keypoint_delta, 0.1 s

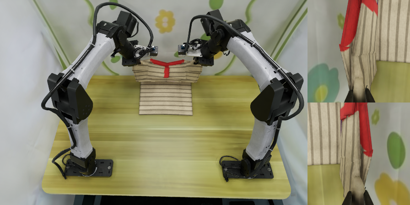R 168 620 570, -29 90 33, 3 -34 94, 12. L -82 622 578, 31 90 31, -3 34 -94, 12. Camera 837, -2 86 51, 100 2 0

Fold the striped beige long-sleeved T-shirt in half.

R502516480489495505487503483 L497515479512493503512502481
